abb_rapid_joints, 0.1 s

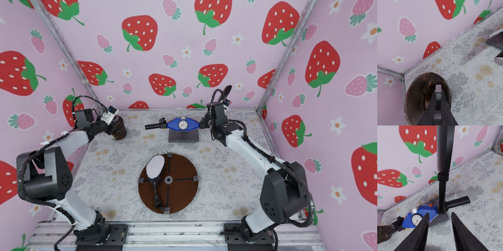R joints 22 94 75 -17 19 42, 467 -176 234, 83 -1 -55, -28 -86 -41, 40. L joints 13 105 71 -3 24 40, 511 352 157, 80 -24 -55, -47 -82 -31, 7. Camera -51 -57 802, 63 0 -77, -1 -100 0
T_ROB_R: MoveAbsJ [22.0,93.6,75.3,-16.7,18.7,42.4], vmax, fine, tool0;
T_ROB_R: g_MoveTo 40.3;
T_ROB_L: MoveAbsJ [13.3,105.3,71.3,-2.9,24.4,40.1], vmax, fine, tool0;
T_ROB_L: g_MoveTo 6.9;

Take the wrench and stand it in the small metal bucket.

T_ROB_R: MoveAbsJ [22.0,93.6,75.3,-16.7,18.8,42.4], vmax, fine, tool0;
T_ROB_R: g_MoveTo 40.5;
T_ROB_L: MoveAbsJ [13.7,107.7,70.6,0.5,23.0,40.1], vmax, fine, tool0;
T_ROB_L: g_MoveTo 0.0;
